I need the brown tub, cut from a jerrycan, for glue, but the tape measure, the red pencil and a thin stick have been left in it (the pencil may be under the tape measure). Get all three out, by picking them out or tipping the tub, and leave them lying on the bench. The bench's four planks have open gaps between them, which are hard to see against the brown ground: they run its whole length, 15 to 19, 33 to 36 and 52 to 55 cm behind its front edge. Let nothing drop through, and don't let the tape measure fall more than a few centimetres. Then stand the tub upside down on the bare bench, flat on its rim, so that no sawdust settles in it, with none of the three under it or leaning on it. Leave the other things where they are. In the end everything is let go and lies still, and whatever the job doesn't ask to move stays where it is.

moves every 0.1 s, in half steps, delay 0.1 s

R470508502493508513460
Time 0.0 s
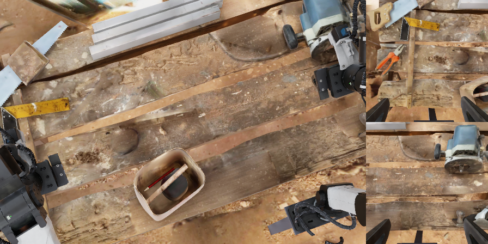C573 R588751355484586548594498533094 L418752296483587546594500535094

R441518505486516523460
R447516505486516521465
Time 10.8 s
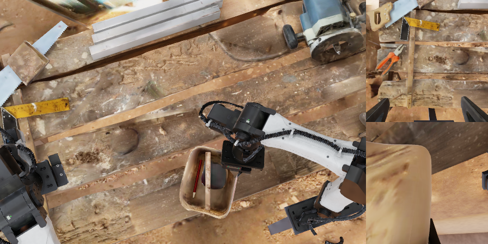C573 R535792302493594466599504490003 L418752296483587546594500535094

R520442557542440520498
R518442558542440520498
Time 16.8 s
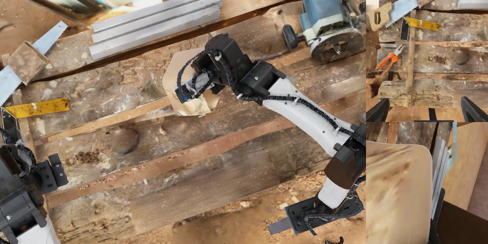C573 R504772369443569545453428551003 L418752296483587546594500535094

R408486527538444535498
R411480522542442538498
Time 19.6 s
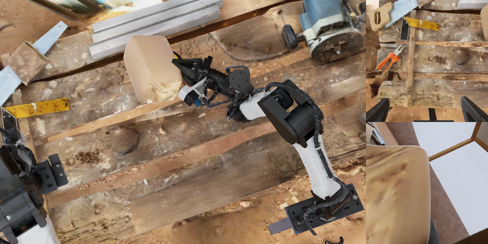C573 R490792380408481534531411533003 L418752296483587546594500535094

R448514476456490519497
R444516479452490518498
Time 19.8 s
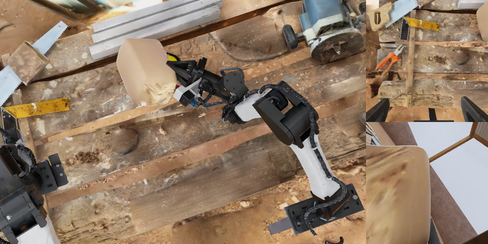C573 R486791378408479534534415540003 L418752296483587546594500535094

R439520482448490515497
R434520476446486510498
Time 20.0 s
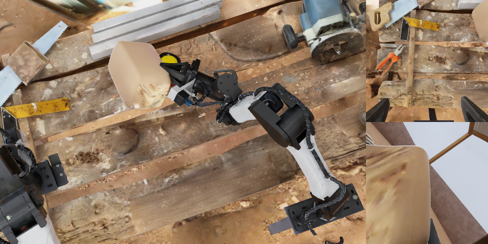C573 R481791377408478533536421549003 L418752296483587546594500535094

R432518469444480508497
R439506457445472506498
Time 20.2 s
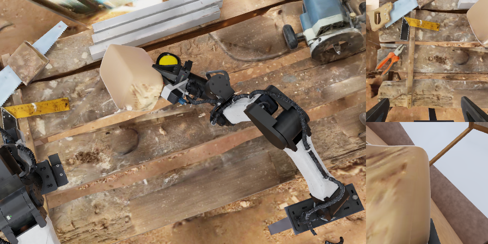C573 R475791375407480532536427558003 L418752296483587546594500535094

R446498446445466504498
R456496439446462502498
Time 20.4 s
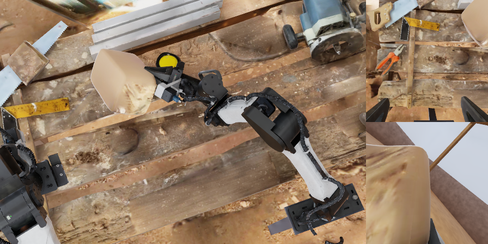C573 R471790373406482529534435568003 L418752296483587546594500535094

R462486432450456503498
R464478426453452506498
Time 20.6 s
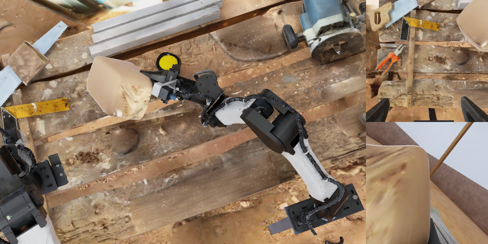C573 R469793370404487525528444578003 L418752296483587546594500535094

R465472422456450509498
R465476420456450511498
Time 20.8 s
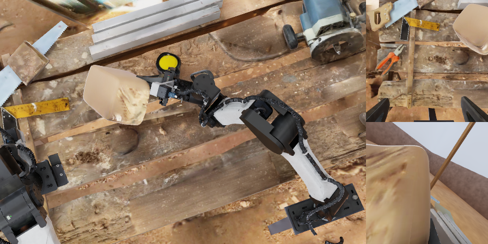C573 R466792367403487518522452585003 L418752296483587546594500535094

R466488417454448509498
R466508418453450504498
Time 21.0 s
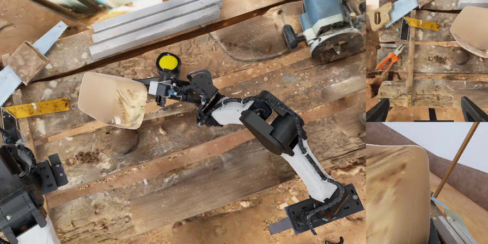C573 R463789363402485510516461591003 L418752296483587546594500535094

R467528421454450502498
R469552423455452498498
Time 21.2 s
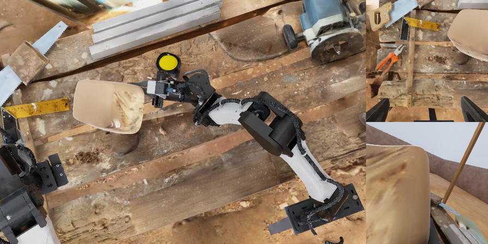C573 R461788359401484502507469595003 L418752296483587546594500535094

R473560429459456499498
R481548439467464500498
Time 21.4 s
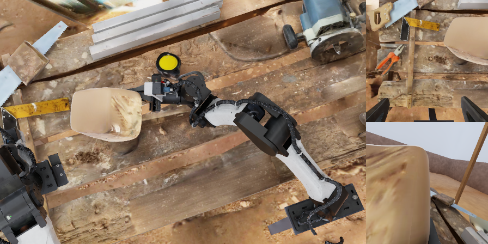C573 R458793356401484495498479598003 L418752296483587546594500535094

R489538449477472502498
R494526459485478502498
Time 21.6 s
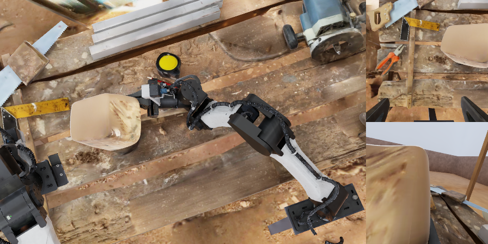C573 R457798353402485490492486599003 L418752296483587546594500535094

R495522464489482503498
R497526466489484503498
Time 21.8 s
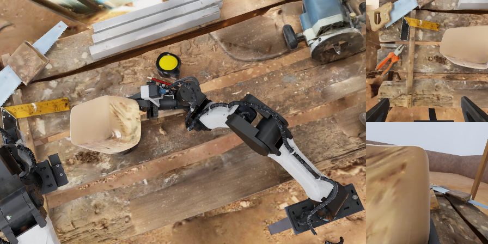C573 R456798353402484489491487599003 L418752296483587546594500535094

R497528466489484501498
R497530466489484501498
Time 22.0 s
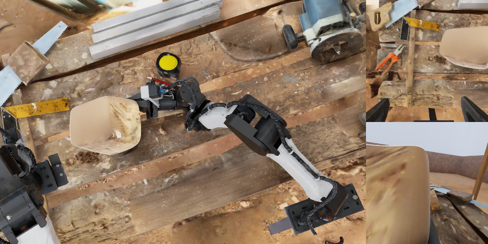C573 R456800352402483488490489599003 L418752296483587546594500535094

R497530466492484500498
R499528467492486500498
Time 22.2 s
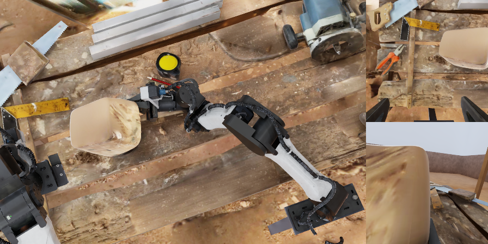C573 R455801352402483487488490599003 L418752296483587546594500535094

R499524467492486500498
R500520469494488500498
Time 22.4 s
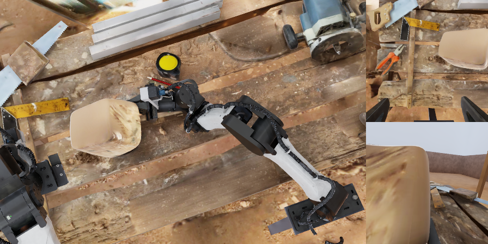C573 R455802351403483486487491599003 L418752296483587546594500535094

R499516471494488500498
R501514471494490500498
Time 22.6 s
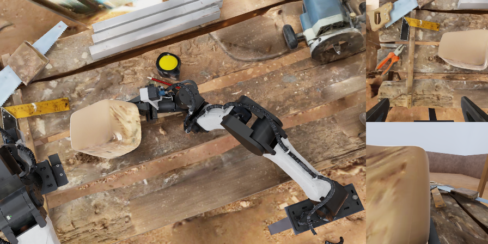C573 R455803351403482486487491599003 L418752296483587546594500535094

R501514473494490500498
R501514473494490498498
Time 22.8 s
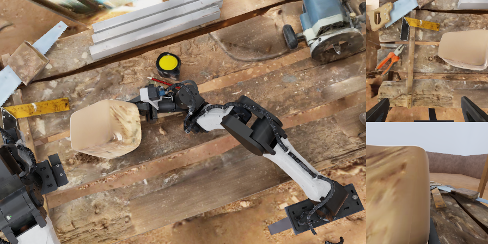C573 R455802351403482485487491599003 L418752296483587546594500535094

R500516475496490499498
R501512482496494499498
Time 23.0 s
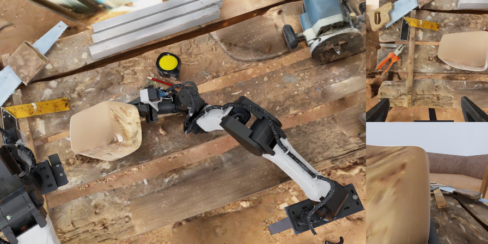C573 R455803349403481483484492598003 L418752296483587546594500535094

R502510492
R502506499
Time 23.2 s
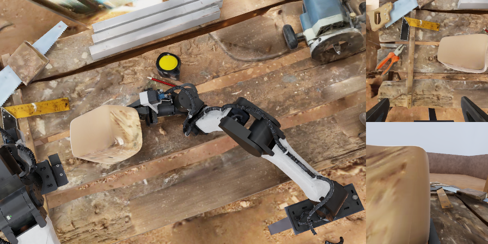C573 R455804347404481481482493598003 L418752296483587546594500535094

R503504503
R503506503
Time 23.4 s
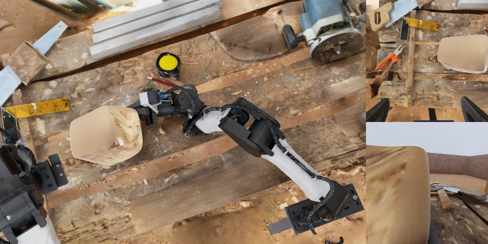C573 R455803347404481481482493598003 L418752296483587546594500535094

R503506505
R503506503
R503506503
R503506503
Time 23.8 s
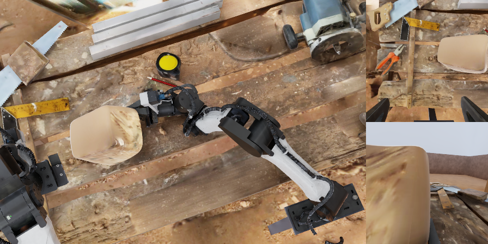C573 R455804347404481481482493598003 L418752296483587546594500535094

R501502504
hold
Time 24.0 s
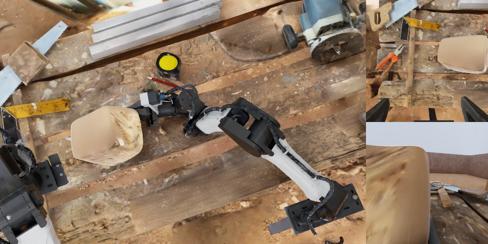C573 R455804347404482481482494598003 L418752296483587546594500535094

hold
R501502502499500496540
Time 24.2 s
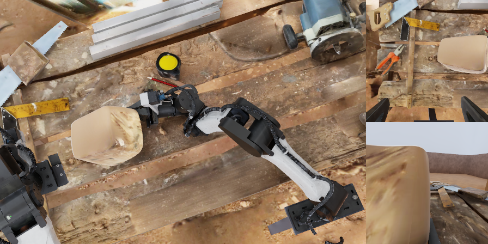C573 R455804347404482481482494598003 L418752296483587546594500535094

R503506503496500493540
R506510502493498488539
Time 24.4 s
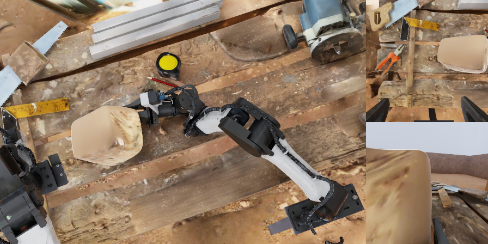C573 R455804347404481481482493598041 L418752296483587546594500535094

R506514500491498485515
R506508500492496483507
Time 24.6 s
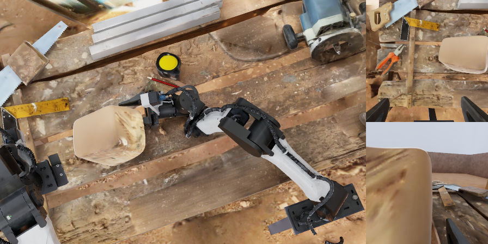C573 R456806346403483481482495598056 L418752296483587546594500535094

R506502502492496483500
R507500504493496481500
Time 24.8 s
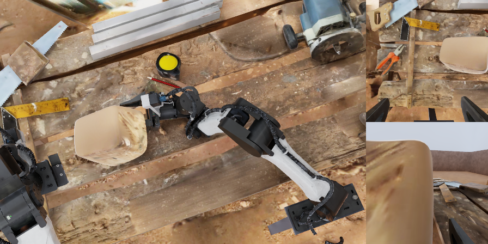C573 R457809346403485482482498598056 L418752296483587546594500535094

R509498504497496481500
R517510505501496471500
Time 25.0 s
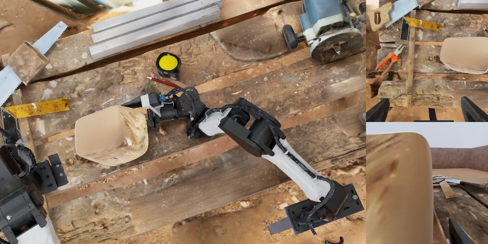C573 R457810346402488482482501598056 L418752296483587546594500535094

R526520505505494464500
R539528502507494458500
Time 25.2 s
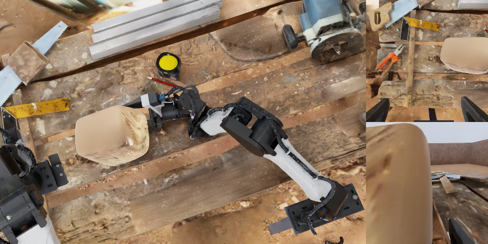C573 R459812347402495482482503598056 L418752296483587546594500535094

R546530500510494455500
R550534497510494455500
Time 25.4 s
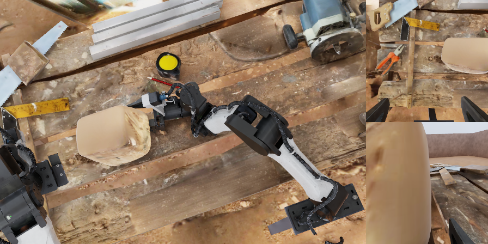C573 R462815348402505483483503599056 L418752296483587546594500535094

R553534493510492455500
R554536492509490457500
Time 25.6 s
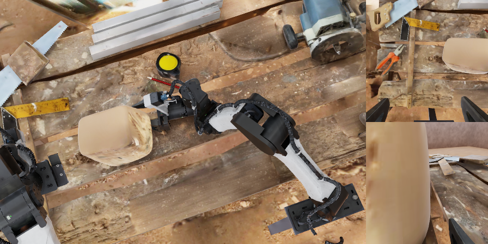C573 R465818348402515484484503599056 L418752296483587546594500535094

R558538491507490456500
R558534493507490458500
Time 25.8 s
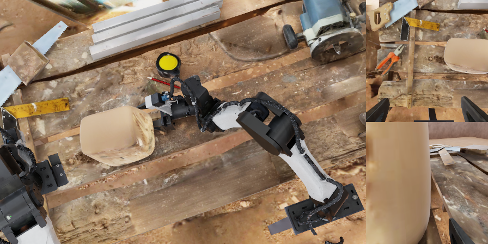C573 R469821348405525484484503599056 L418752296483587546594500535094

R558530493506490462500
R555518496506492469500
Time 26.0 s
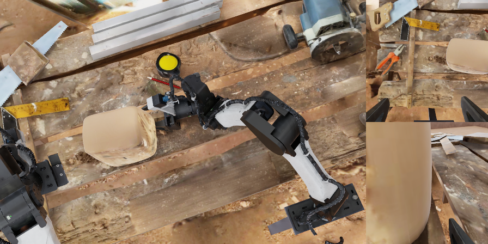C573 R472824349407533483483503598056 L418752296483587546594500535094

R553508495507492475500
R549494496505492483500
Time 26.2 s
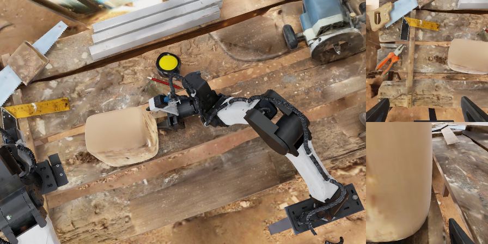C573 R475825349409538483482502598056 L418752296483587546594500535094

R549488496502494486500
R558480493499494487500
